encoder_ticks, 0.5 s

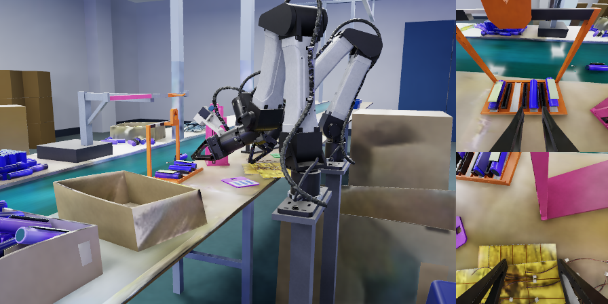R joints 24 68 19 -5 -8 8, 232 -89 21, 46 37 -81, 38 -90 -19, 74. L joints -40 94 23 37 -41 -24, 330 87 58, 90 10 -43, 11 -99 0, 29. Camera -165 1025 258, 39 -90 -18, -92 -39 0
2326,2823,2259,1991,1955,2133,74,1589,3114,2305,2464,1578,1775,29

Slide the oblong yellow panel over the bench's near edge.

2348,2837,2275,1951,1936,2114,74,1589,3114,2305,2464,1578,1775,29
